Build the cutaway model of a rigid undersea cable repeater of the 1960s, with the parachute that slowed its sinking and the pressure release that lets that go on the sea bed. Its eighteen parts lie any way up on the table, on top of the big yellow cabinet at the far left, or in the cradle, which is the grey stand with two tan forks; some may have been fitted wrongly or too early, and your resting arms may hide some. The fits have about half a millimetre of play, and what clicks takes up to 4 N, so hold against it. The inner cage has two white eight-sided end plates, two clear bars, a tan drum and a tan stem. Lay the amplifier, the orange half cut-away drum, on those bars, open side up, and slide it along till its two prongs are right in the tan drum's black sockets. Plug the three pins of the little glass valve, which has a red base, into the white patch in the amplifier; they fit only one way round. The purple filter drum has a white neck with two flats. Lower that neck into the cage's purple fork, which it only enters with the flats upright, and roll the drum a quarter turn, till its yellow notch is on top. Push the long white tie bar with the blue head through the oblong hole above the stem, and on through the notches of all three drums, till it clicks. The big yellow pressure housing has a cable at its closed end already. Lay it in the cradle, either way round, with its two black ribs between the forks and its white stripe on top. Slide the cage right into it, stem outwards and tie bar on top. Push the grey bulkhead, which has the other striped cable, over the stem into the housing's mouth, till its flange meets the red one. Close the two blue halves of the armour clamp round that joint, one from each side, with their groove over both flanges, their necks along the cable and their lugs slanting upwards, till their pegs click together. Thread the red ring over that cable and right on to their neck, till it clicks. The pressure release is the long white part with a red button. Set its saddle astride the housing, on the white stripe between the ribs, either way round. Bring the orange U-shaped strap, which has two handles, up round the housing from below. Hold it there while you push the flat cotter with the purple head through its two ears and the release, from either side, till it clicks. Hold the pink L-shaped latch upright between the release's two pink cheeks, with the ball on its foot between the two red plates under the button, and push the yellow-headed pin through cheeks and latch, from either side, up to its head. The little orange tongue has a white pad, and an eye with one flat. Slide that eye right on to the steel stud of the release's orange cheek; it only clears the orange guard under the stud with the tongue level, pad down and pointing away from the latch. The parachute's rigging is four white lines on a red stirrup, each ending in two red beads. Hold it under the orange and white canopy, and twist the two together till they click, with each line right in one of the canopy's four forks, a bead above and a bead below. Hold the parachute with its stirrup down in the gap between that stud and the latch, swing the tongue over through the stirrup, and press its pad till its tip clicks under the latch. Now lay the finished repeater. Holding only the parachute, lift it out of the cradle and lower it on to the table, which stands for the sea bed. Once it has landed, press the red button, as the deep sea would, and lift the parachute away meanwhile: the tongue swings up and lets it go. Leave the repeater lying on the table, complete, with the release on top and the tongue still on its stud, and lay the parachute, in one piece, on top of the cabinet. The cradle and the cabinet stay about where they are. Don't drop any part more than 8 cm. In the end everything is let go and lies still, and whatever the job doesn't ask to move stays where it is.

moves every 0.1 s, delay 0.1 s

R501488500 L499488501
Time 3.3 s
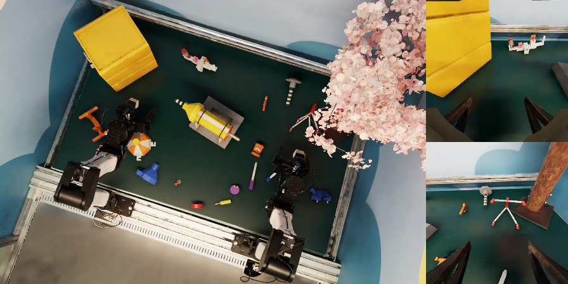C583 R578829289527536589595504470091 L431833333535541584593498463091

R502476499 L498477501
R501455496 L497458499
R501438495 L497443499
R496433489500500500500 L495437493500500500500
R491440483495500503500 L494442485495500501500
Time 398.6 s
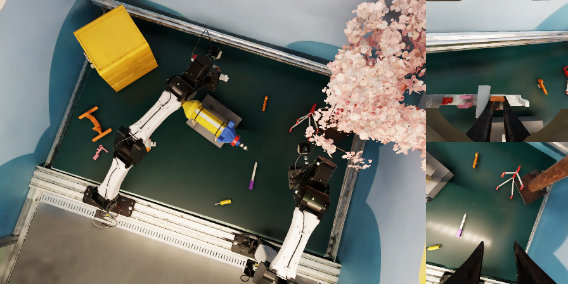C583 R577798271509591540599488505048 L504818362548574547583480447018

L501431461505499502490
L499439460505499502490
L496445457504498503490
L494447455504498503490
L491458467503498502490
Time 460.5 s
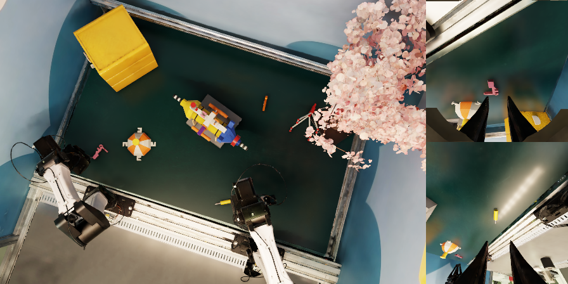C583 R522819236482598501523505403034 L378837283515596522426496567032

R493526506496503502500 L506502494498499497500
R493522506498502501500 L503501497
R495520504498502501500
R496520501497502501500
R497519499496502500500
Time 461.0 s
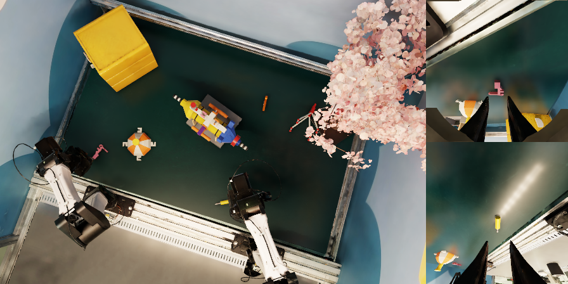C583 R520829239481598500521504402034 L380838281518596520425500566032

R497515498497502500500
R498513497497502500500
R499512496496502500500
R499511496495502500500
R499512495495502499500
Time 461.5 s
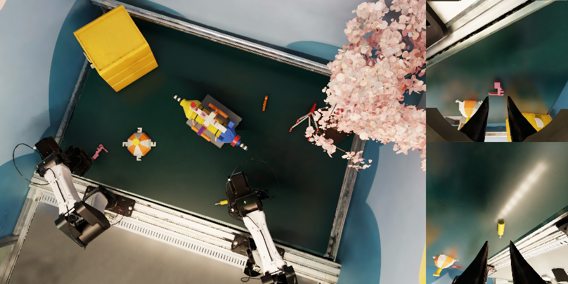C583 R518835241481598501521505402034 L380838281518596520425500566032

R499511494495502499500
R500508492495501499500
R501505492495502500500
R502504492495502500500
R502504491495502499500
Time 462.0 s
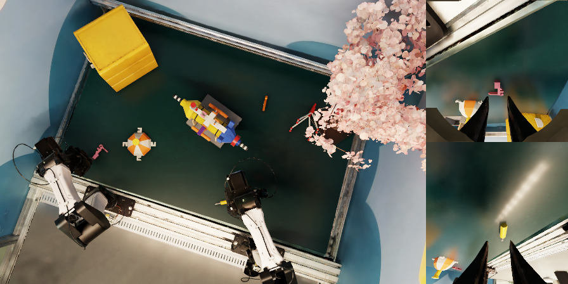C583 R517837242481598501521505402034 L380838281518596520425500566032

R503504490495502499500
R503503490494502499500
R503503491495501499500
R502502493496501499500
R502501495
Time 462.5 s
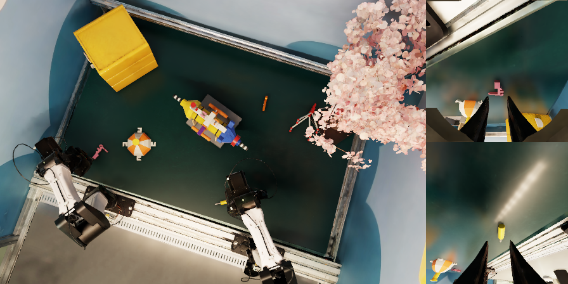C583 R518838240481598499520503402034 L380838281518596520425500566032

R501500496
R501500498
hold
hold
hold
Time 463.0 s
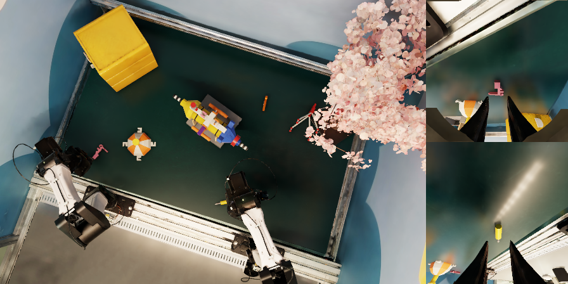C583 R518838239481598497519501402034 L380838281518596520425500566032

hold
R500508501500500501495 L501508502
R500514501500500502495 L503515503
R499514502 L503516503
R497513505 L503515504
R496510508503499502500 L501513506500499501500
R496511507503499502500 L502513505
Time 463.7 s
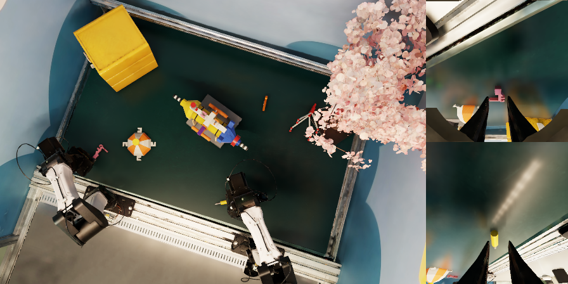C583 R518843237481598494519498402030 L381842282519596520425501566032

R496507506503499502500 L501509503
R496505506503499502500 L500507503
R496505506503499501500 L500507503
R496505506503499501500 L502508502
R497507505 L503509501
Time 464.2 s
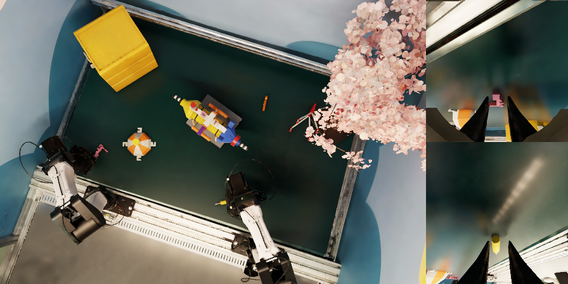C583 R518846238480598495519498402030 L381846283518596520425500566032

R496508505 L502509502
R496507505 L502508501
R496504505 L501506501
R497501505 L501503501
R497500504 L501502500
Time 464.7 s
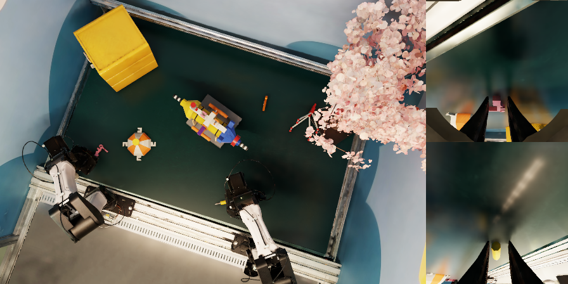C583 R517848238480598495519499402030 L382848284518596520425500566032

R497500503 L502502499
R498500503 L502502499
R498500503 L501501499
R499500502
hold
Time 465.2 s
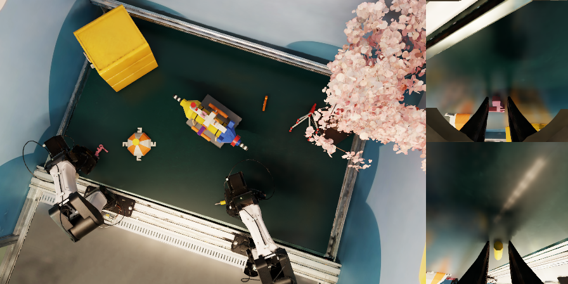C583 R517848239479598496519500402030 L382848284518596521424500565032

hold
hold
R500499500500500500470 L500501499500500501468
R500499500500500500470 L500501499499500501468
R500499500500500500487 L501501498499500500487
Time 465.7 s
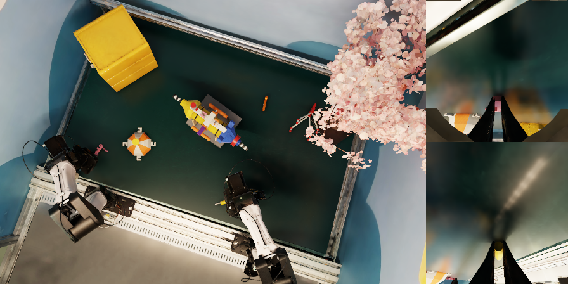C583 R517849239479598497519501402013 L382848284518596521424500565012

R500499500500500500487 L501501498499500500489
R500499500500500500487 L500501497499500500489
L500501497499500500489
L500501498
L500501498
L500501498
L500501498
L500501498
L500501498
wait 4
R500488501 L497489497
R500477502 L494476496
R494463513504498504490 L505460494500505503490
R488455522507496508490 L514445497503510505490
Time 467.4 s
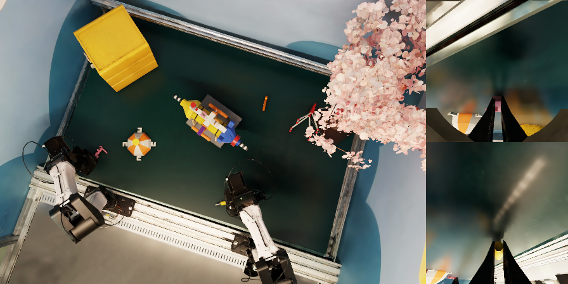C583 R516845239479598497519501402013 L382846282518597518424502565012

R483451529509493512490 L530442493505516508490
R480449532510490514490 L542445485503519508490
R480446533512488515490 L544453473502519507490
R480445533513487516490 L540457466503517507490
R483451527512487514490 L526466471504513506490
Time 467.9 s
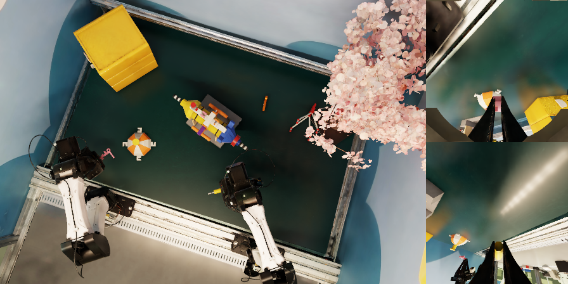C583 R509824252465593509526519405013 L394828278511597522445488583012

R486457524511487512490 L516473478504512506490
R488463520510488511490 L508478486504509505490
R488464522512488511490 L505479494506512506490
R488463524515488512490 L505477500509516506490
R490471520513490510490 L503480504509512505490
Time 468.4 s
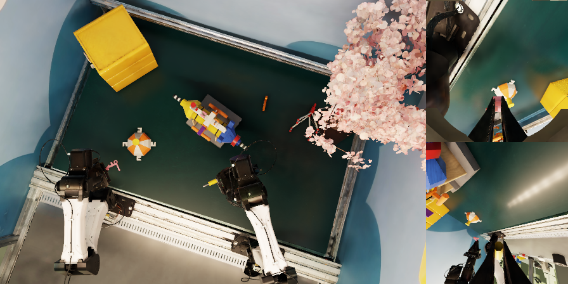C583 R504807260450585516533536413013 L401821269507597523464481591012

R490473523515489510490 L503480508511515505490
R489473527518488510490 L503479510512518506490
R489470532522487512490 L503477514513521508490
R488468535525486512490 L503476518514523509490
R489469535526486512490 L503476520514524509490
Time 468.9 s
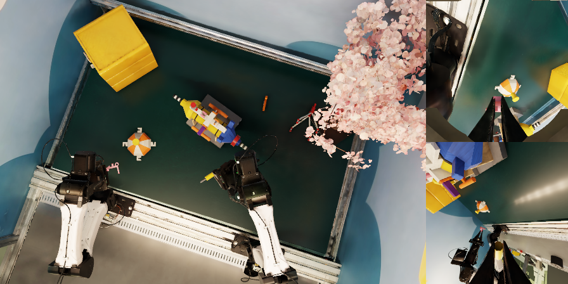C583 R501798266439576521538552423013 L401818269504596528486473595012

R489469536527485512490 L503475523515524509490
R490468535529486511490 L505472527516525509490
R492467534530486511490 L507471530517525510490
R493466532531486510490 L508469532517525510490
R494465531532486510490 L509468533517525510490
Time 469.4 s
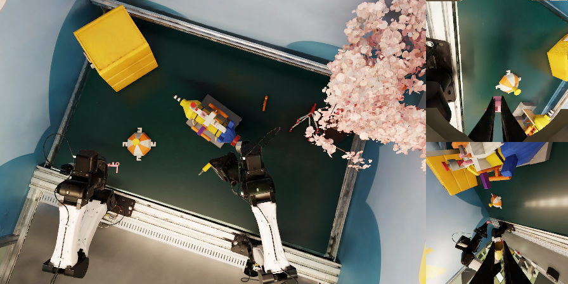C583 R498791274427562529540572444013 L402814273501594535518465592012

R495473526525489507490 L511464535518524510490
R496479520519492505490 L514462537518524509490
R497484515514495504490 L518457540519524509490
R499486514512496503490 L521454543519523508490
R500488513510497503490 L518460536517517505490
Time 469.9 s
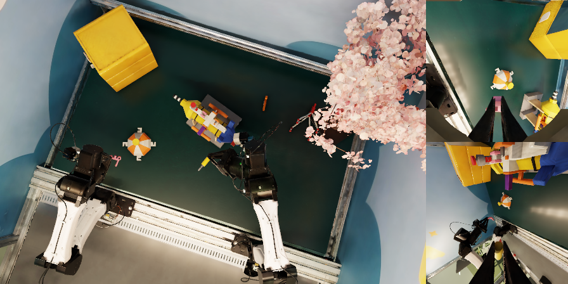C583 R497786279421553531540583460013 L405807282501590544548461578012

R500490511508498502490 L520459536517516504490
R500493508506499501490 L522457536517516504490
R499495504504499501490 L522457534517515503490
R500497502 L526455536518516503490
L528455536518516503490
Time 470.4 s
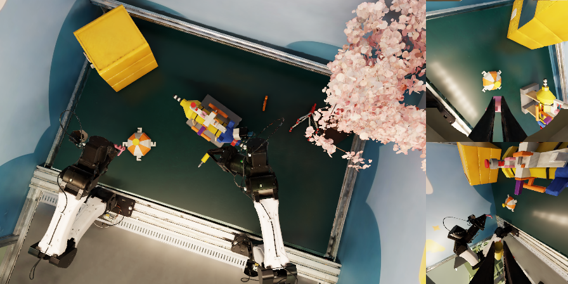C583 R497783282419549534539586468013 L411799290503586551565460564012

L528455533518515502490
L530454535518515502490
L532454534518516502490
L532454532518515502490
L535452531519515501490
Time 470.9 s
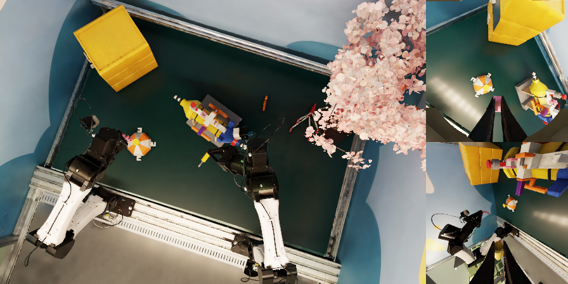C583 R497783282419548534538587469013 L421791300506581558581462545012

L537452530519515501490
L536453529519514501490
L539453529519514501490
L541452528519515500490
L542452526519514500490
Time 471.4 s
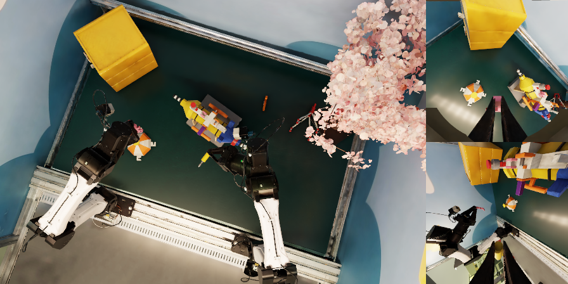C583 R497783282419548534538587469013 L433784307512576564590465525012

L543452525519514499490
L545452523519514499490
L546452522519514499490
L548452520519514499490
L549452518519514499490
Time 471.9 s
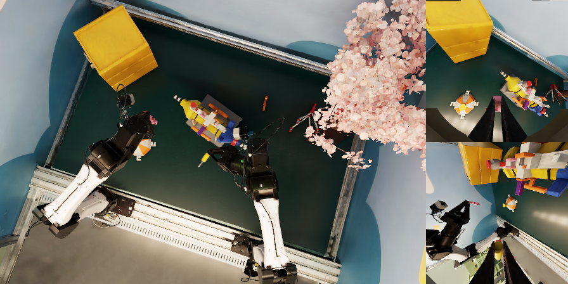C583 R497783282419548534538587469013 L447776314519569570595470503012

L550452517519514498490
L537457514516510496490
L537458511516509496490
L541457509517510496490
L550454509518512496490
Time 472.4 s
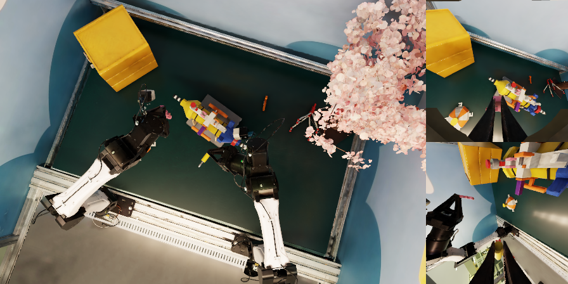C583 R497783282419548534538587469013 L461771317526563573596477486012

L540459509515509495490
L540462508516509495490
L543462506517510495490
L550461505518512495490
L553470506519514495490
